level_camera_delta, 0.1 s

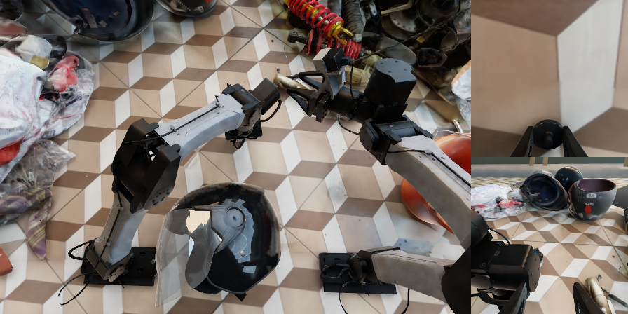R 138 492 344, -77 27 58, 60 2 80, 49. L 12 711 316, -2 98 17, 99 0 12, 31. Camera 725, -1 95 32, 100 1 0

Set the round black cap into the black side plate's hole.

R500500500500500500501 L506490502500498491495
